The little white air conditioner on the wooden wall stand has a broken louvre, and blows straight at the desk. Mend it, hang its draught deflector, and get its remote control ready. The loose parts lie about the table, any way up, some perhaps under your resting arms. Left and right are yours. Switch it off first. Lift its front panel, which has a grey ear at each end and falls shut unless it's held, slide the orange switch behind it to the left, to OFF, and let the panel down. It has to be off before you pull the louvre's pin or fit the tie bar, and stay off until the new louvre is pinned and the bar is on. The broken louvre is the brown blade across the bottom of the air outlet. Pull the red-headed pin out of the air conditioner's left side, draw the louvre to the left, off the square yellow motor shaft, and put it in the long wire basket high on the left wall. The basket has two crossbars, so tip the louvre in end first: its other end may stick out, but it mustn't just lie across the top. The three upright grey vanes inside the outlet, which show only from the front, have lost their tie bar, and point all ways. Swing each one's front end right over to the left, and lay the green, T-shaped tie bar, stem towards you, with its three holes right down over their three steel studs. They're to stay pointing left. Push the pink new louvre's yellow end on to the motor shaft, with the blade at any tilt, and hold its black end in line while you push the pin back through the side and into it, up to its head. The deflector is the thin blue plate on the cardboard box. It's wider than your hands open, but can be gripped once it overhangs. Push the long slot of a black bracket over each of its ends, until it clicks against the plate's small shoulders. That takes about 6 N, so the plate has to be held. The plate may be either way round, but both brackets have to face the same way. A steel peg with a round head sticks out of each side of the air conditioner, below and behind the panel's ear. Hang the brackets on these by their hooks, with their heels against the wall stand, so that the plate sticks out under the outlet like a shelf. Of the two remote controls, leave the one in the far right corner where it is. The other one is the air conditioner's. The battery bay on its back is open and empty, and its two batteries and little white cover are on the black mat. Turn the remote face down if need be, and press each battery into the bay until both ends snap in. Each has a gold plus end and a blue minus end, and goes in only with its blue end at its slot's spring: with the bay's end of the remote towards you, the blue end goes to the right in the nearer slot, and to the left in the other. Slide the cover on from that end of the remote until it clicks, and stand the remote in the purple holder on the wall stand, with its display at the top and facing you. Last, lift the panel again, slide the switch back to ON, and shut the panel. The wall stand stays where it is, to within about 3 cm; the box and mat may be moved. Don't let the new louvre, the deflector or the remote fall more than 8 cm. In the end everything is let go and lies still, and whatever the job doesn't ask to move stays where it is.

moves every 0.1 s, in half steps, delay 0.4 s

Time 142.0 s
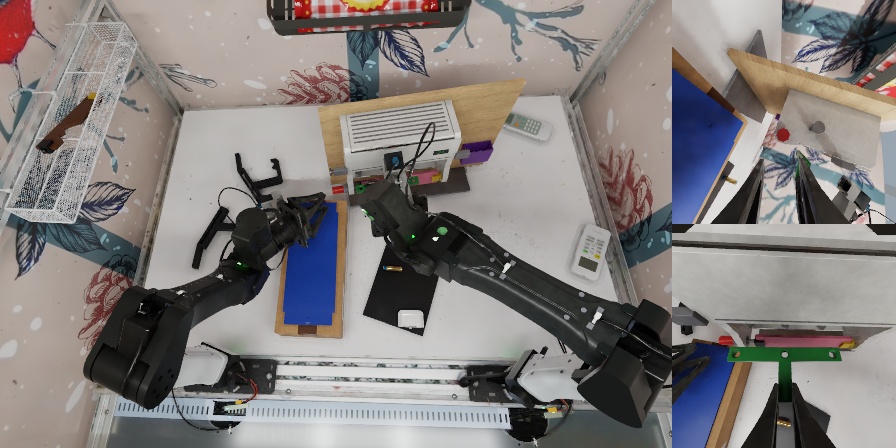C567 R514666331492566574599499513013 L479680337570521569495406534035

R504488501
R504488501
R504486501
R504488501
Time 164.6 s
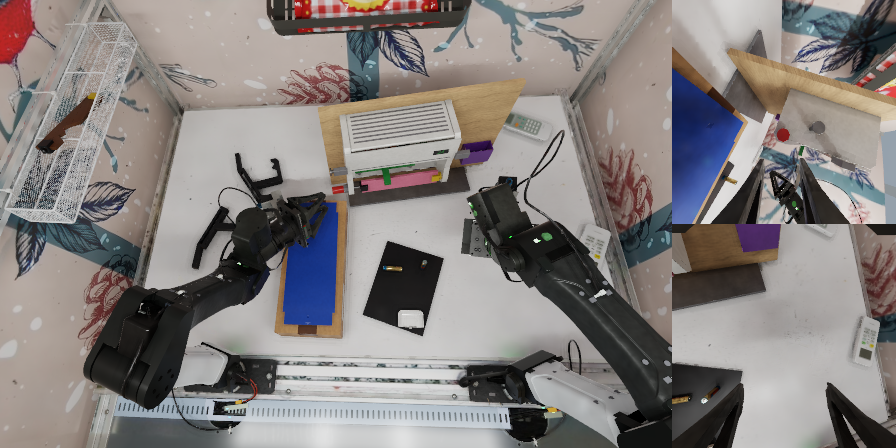C567 R570681313523587544597485479081 L479680337570521569495406534035

R551506485494500503500
R556506484494502506500
R576508481493506507500
R555504489497502506500
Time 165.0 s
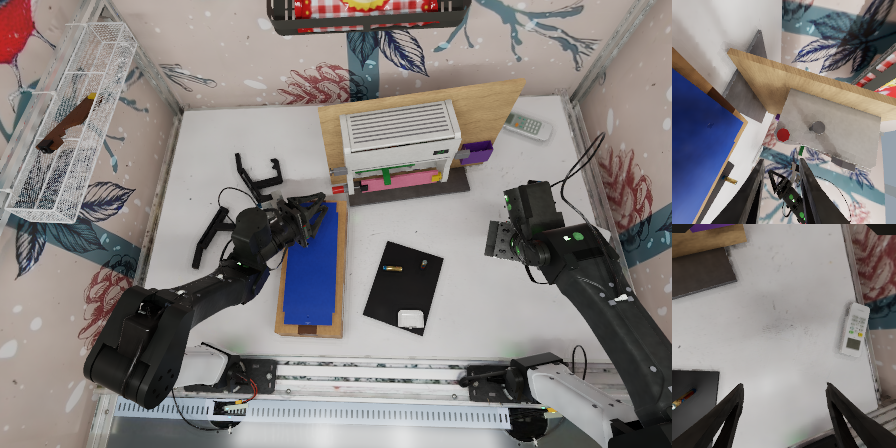C567 R582683310524590536595486472081 L479680337570521569495406534035

R551502493500498506500
R557502499502498507500
R579502498502504507500
R558500506
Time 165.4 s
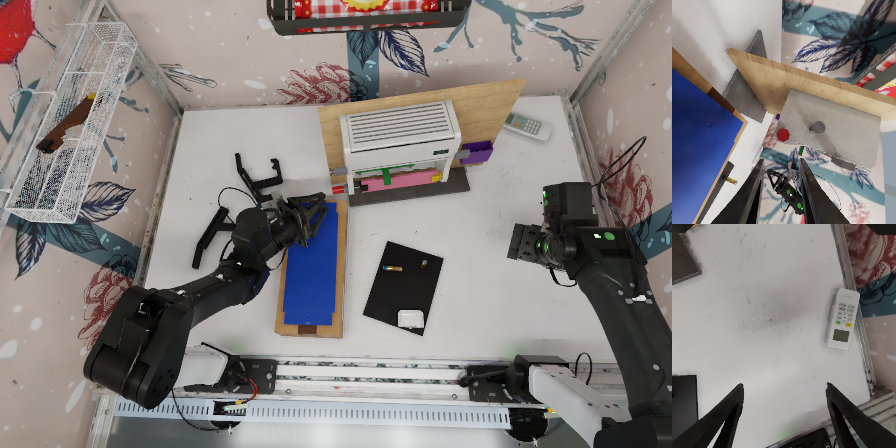C567 R593685306523593529593488465081 L479680337570521569495406534035

R555498508504496504500
R562494510507498504500
R584494505506504506500
R567488514510500501500
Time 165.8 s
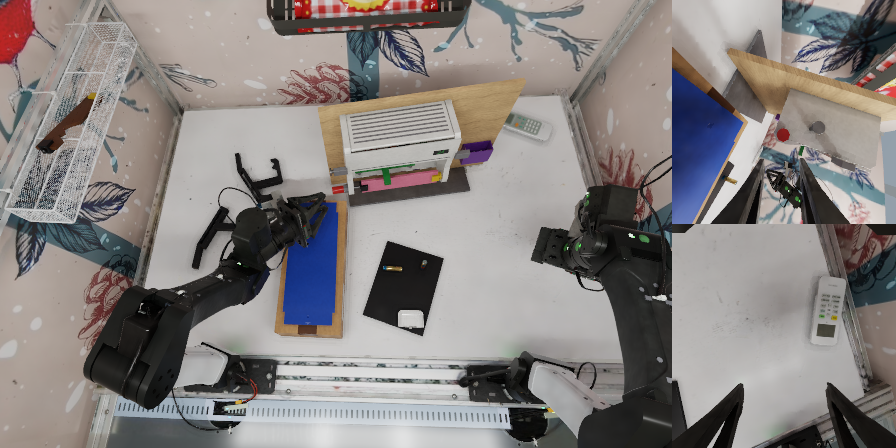C567 R603688303519595523591492459081 L479680337570521569495406534035

R563492518511496500500
R565498515511496500500
R564500517511498500500
R553510520510496498500
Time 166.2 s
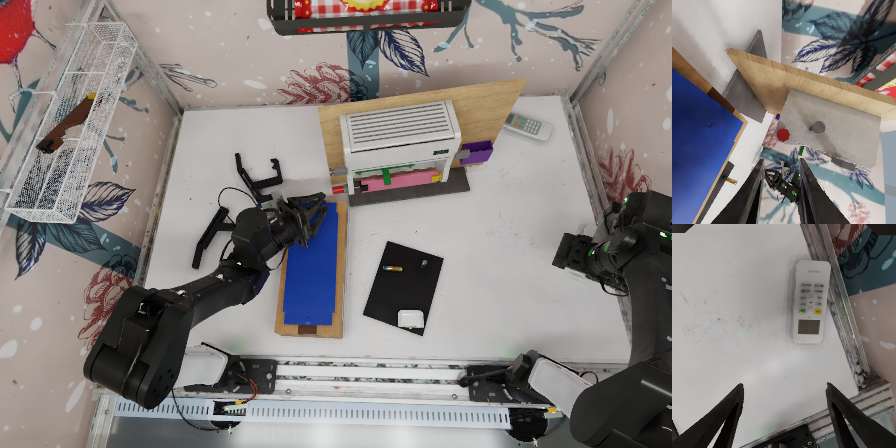C567 R613691299515597519588496453081 L479680337570521569495406534035

R533514526511492494500
R526518525511492494500
R520520522508494494500
R515524519507494496500
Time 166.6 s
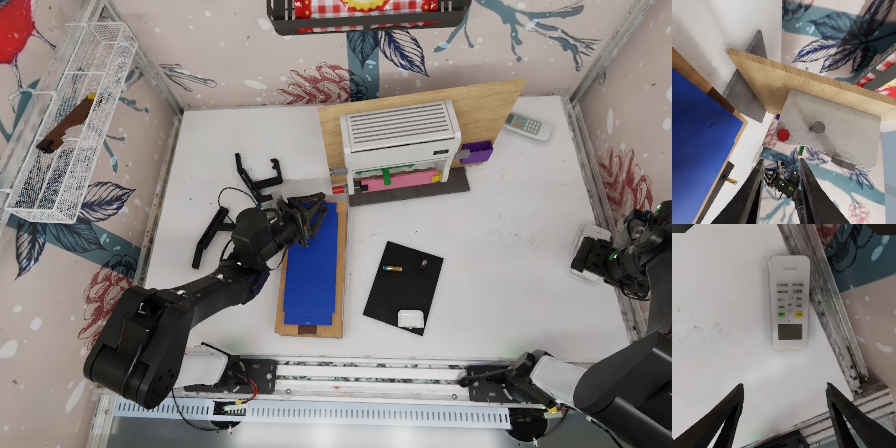C567 R620695298511598518587500450081 L479680337570521569495406534035

R510520521507494496500
R510516521508494494500
R512512520508496494500
R510510518508496494500
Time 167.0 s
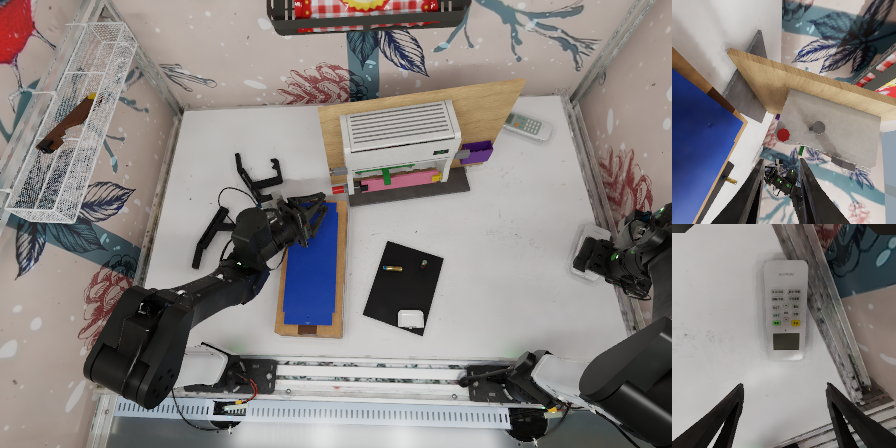C567 R622699300510598519587500451081 L479680337570521569495406534035

R512502517508496494500
R512492514508496494500
R513488512507496496500
R510490512506496494500
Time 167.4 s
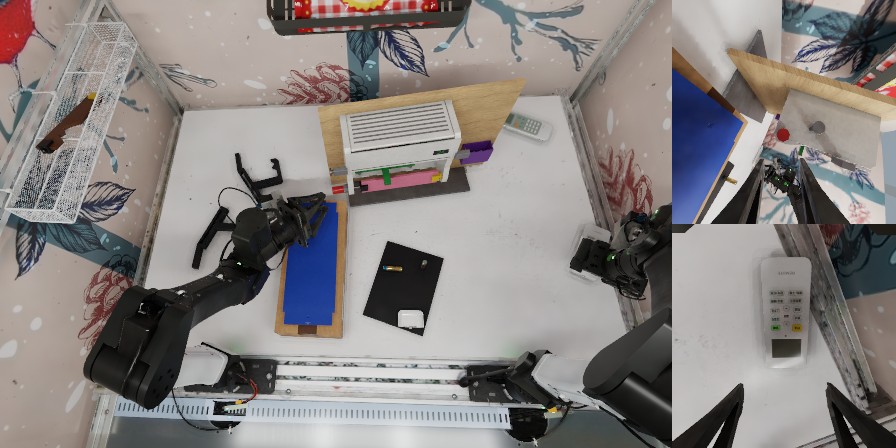C567 R622702300511597520587500451081 L479680337570521569495406534035

R510490512506496494500
R510490512506496494500
R510490512506496494500
R510490512506496494500
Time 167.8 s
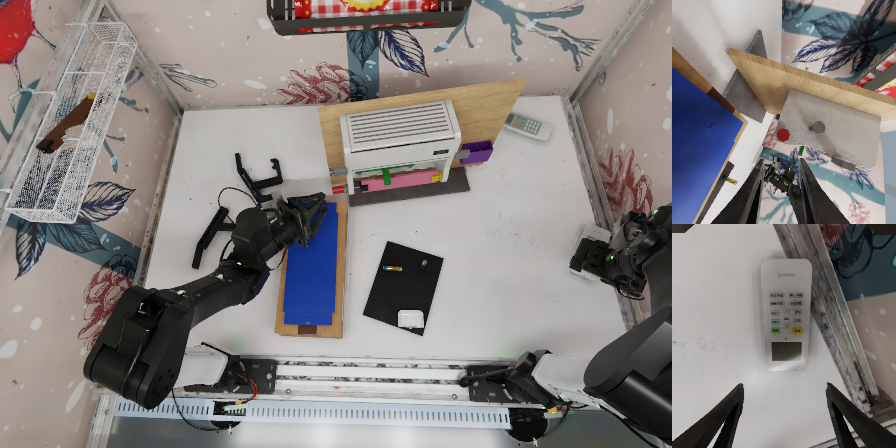C567 R622702301511597520587501451081 L479680337570521569495406534035

R510490512506496494500
R510490512506496494500
R509490511504498496500
R507490507
R506492506
R506492506
R506492506
R506492506
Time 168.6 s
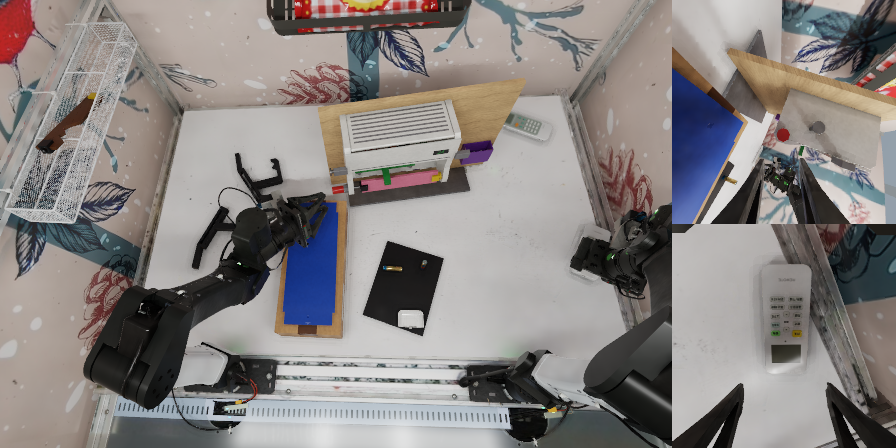C567 R623702301511597521588500452081 L479680337570521569495406534035

R506492506
R506492506
R504494504
R503496503
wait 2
R504520504501498499500
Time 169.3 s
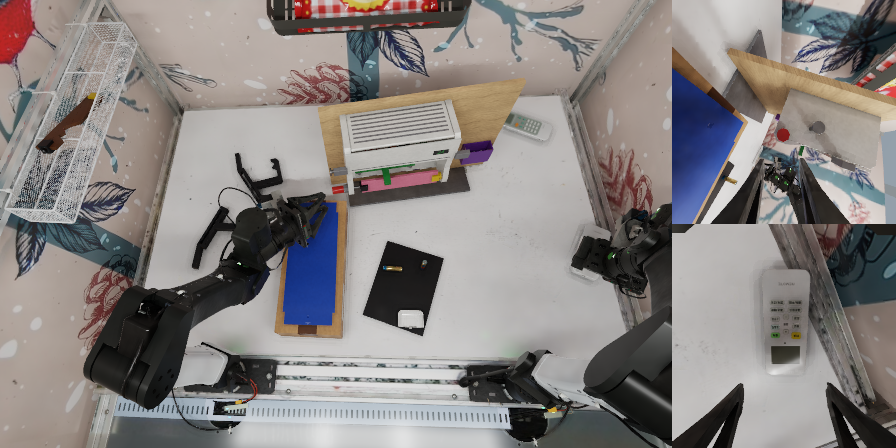C567 R624701302512597522588500452081 L479680337570521569495406534035

R506536506
R506540506
R500550500
R497548497497498503500
R496540496
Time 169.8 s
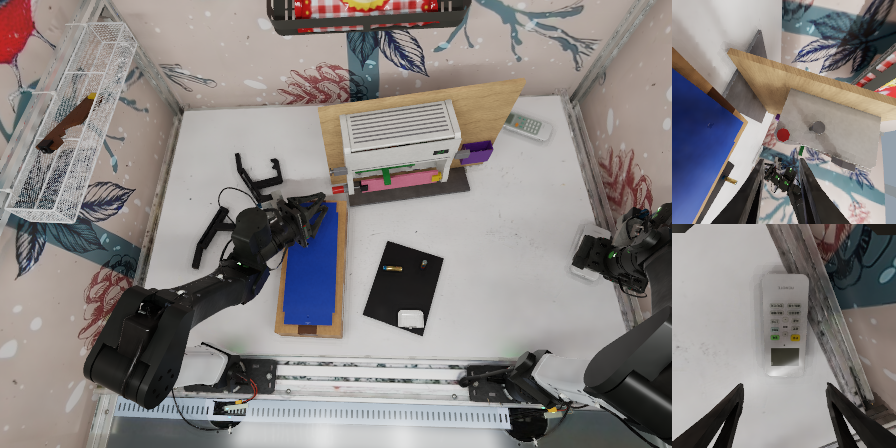C567 R625701304514596524588499453081 L479680337570521569495406534035

R494538494
R493534496
R491534495
R490536493496500504500
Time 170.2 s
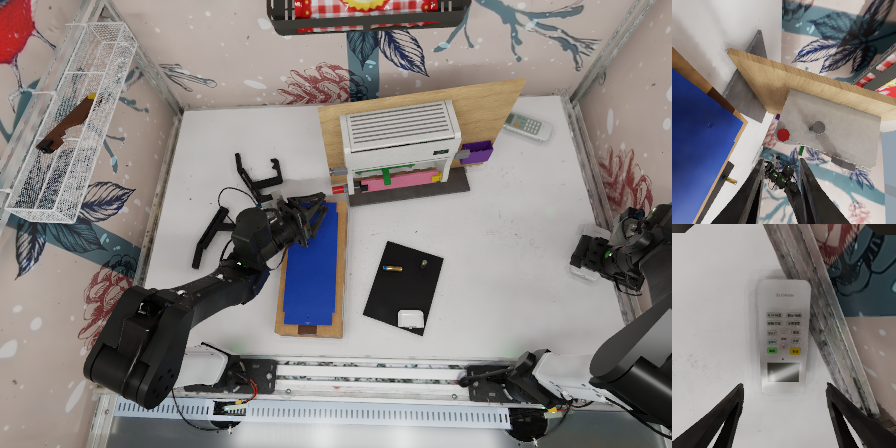C567 R626707305514596524589499454081 L479680337570521569495406534035

R488536492496500504500
R488534492496500504500
R488528489496500504500
R490520490496502504500
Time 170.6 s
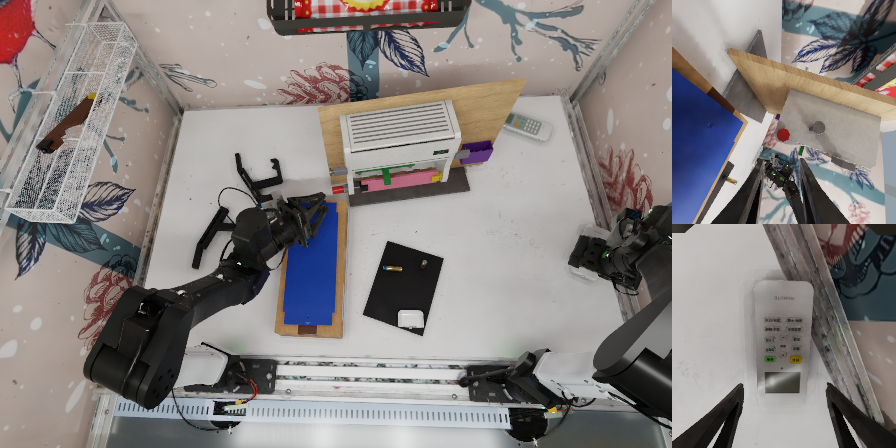C567 R627709306514596525589499454081 L479680337570521569495406534035

R488518489496502504500
R487518488496502504500
R488518486496502504500
R488518486496502504500
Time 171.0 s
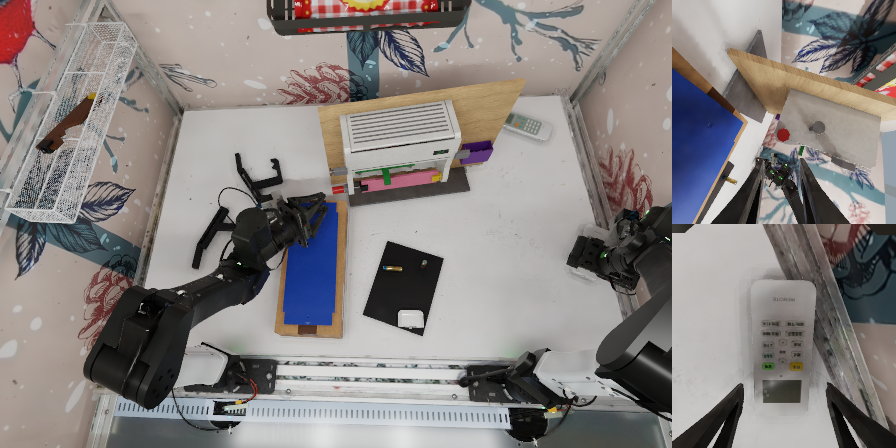C567 R627711306514596525589499454081 L479680337570521569495406534035

R487518488494502506500
R487518488494502506500
R486518486494502506500
R487518488496502504500
R487516488496502504500
R487516488496502504500
R488516486496502504500
R487516488496502504500
R487516488496502504500
R483520483494502506500
R481524479493502507500
R480526478493502507500
R478526479493502507500
R481522482493502507500
R486518486494502506500
R488514489496502504500
R490512490
R493510493497502503500
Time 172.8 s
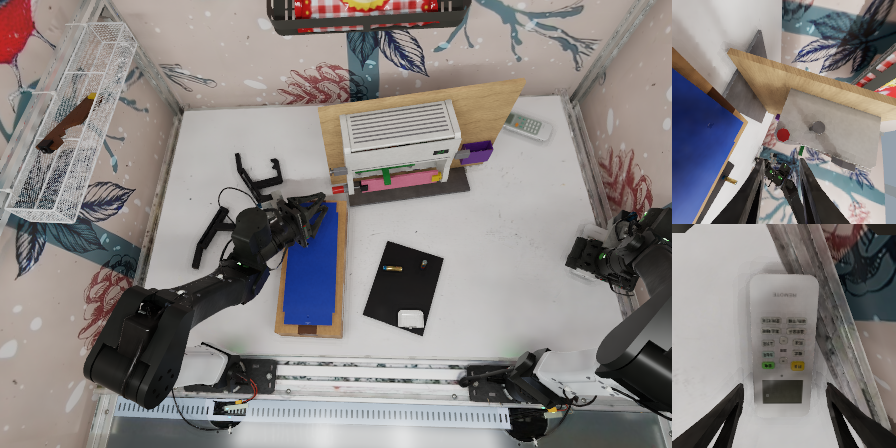C567 R627712306514596524589499454081 L479680337570521569495406534035

R493510493
R491510492
R491510492
R491510492
R491510492
R493510493
R494510492
R494510492
R493510493
R493510493
R493510493
R494510492
R494510492
R491514489
R488516486496502504500
R490516488496502504500
R493512490
R494508494
R496506496
R496504496
R497502497499500501500
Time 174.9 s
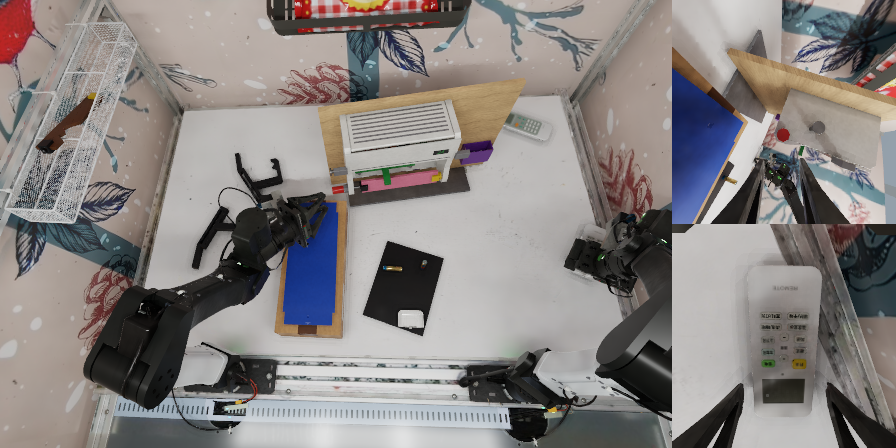C567 R626713305513596523588499453081 L479680337570521569495406534035

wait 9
R499502499500500500460
R499502499500500500460
R499502499500500500460
R499502499500500500460
R499502499500500500460
R499502499500500500460
hold
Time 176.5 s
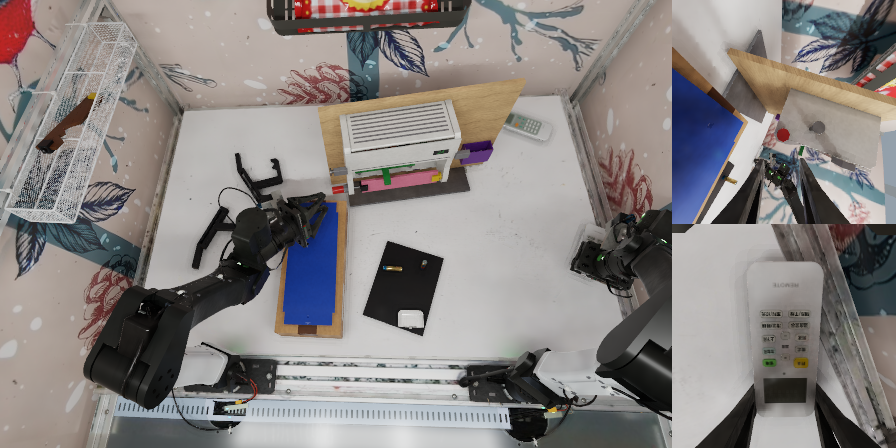C567 R626713305513596523588499453054 L479680337570521569495406534035

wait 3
R499472501503498500490 L500488483497508503540
R496442504504496498490 L501474467493516507540
R496436507504496498490 L502470466493518507527
R478426509513488495490 L499466449490524510507
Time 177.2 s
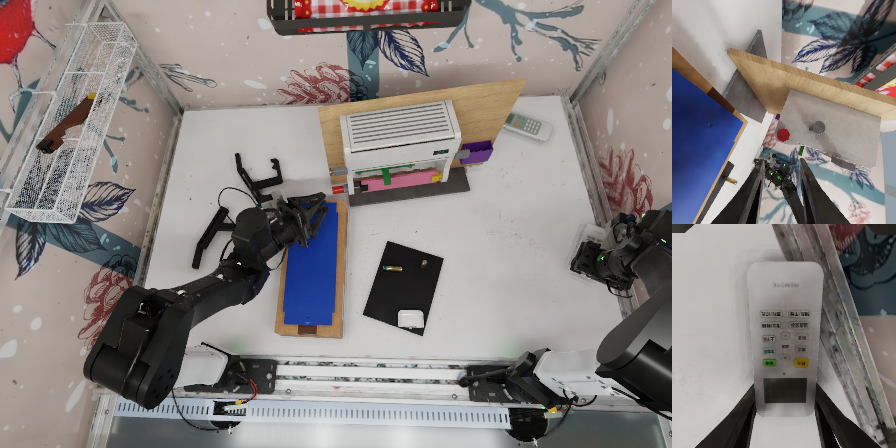C567 R626713305513596523588499453054 L479680337570521569495406534035

R459426508518480495490 L496474438483530515500
R432430507524468492490 L491482420476536519500
R415442508527462489490 L491482408474542519500
R434464509521468492490 L492498424475534515500
